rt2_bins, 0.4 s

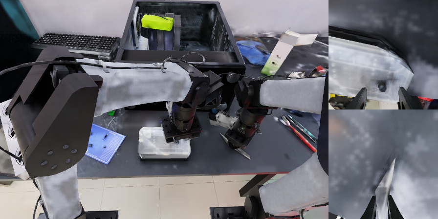R 227 -241 14, -1 0 -100, 71 -70 -1, 17. L 216 -46 76, 4 2 -100, 20 -98 -1, 47. Camera -67 10 564, 63 -3 -77, -3 -100 1

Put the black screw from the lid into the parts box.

0 128 128 128 128 128 128 255 128 128 121 127 127 128 126
